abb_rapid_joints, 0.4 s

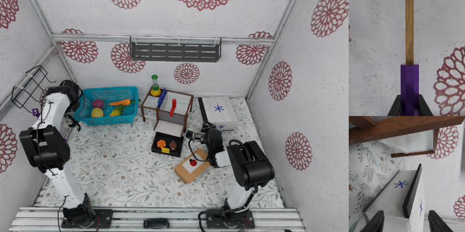R joints 12 100 29 53 5 -79, 428 -229 105, 96 11 -27, 29 -13 95, 54. L joints 12 114 107 -76 -65 98, 357 534 254, -11 90 -42, -99 -13 -1, 17. Camera -147 -51 881, 64 -1 -77, 0 -100 2
T_ROB_R: MoveAbsJ [12.1,99.7,29.4,53.1,5.3,-78.9], vmax, fine, tool0;
T_ROB_R: g_MoveTo 54.1;
T_ROB_L: MoveAbsJ [11.7,113.7,106.9,-75.6,-65.4,98.4], vmax, fine, tool0;
T_ROB_L: g_MoveTo 17.5;

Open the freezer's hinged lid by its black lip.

T_ROB_R: MoveAbsJ [11.9,99.9,28.8,53.2,8.3,-77.3], vmax, fine, tool0;
T_ROB_R: g_MoveTo 53.6;
T_ROB_L: MoveAbsJ [15.0,111.6,102.1,-64.6,-63.9,107.6], vmax, fine, tool0;
T_ROB_L: g_MoveTo 4.2;
